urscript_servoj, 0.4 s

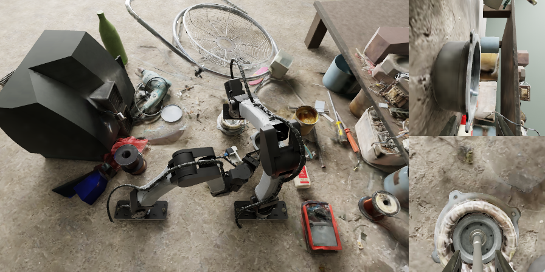R joints 16 96 67 -35 8 14, 388 -141 115, 46 -1 -89, 0 -100 1, 35. L joints -76 133 53 71 -36 -96, 221 -241 59, 76 -63 -13, 10 -8 99, 39. Camera -196 -26 920, 51 1 -86, 1 -100 -1
servoj([0.2834, 1.6696, 1.1748, -0.6114, 0.1394, 0.2527]) # right
rq_move(159) # right
servoj([-1.3183, 2.3251, 0.9312, 1.2370, -0.6267, -1.6668]) # left
rq_move(148) # left

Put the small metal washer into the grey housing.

servoj([0.2871, 1.6973, 1.1531, -0.5475, 0.1539, 0.2692]) # right
rq_move(160) # right
servoj([-1.3068, 2.1277, 0.6686, 1.1751, -0.5837, -1.6256]) # left
rq_move(147) # left
